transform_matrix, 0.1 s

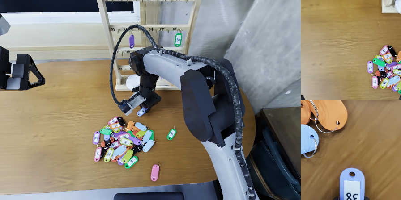R 375 14 15, -15 10 -98, 79 62 -6, 25. L 269 273 310, 46 0 -89, 0 -100 0, 93. Camera 55 3 548, 56 -2 -83, -2 -100 1
right matrix: -0.600 0.785 -0.153 0.375 0.781 0.616 0.099 0.014 0.172 -0.060 -0.983 0.015; gripper: 0.025
left matrix: 0.887 0.000 0.461 0.269 0.002 -1.000 -0.004 0.273 0.461 0.004 -0.887 0.310; gripper: 0.093

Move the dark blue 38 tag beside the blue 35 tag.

right matrix: -0.606 0.787 -0.116 0.380 0.778 0.617 0.117 0.016 0.164 -0.019 -0.986 0.017; gripper: 0.034
left matrix: 0.887 0.001 0.461 0.269 0.003 -1.000 -0.004 0.273 0.461 0.005 -0.887 0.310
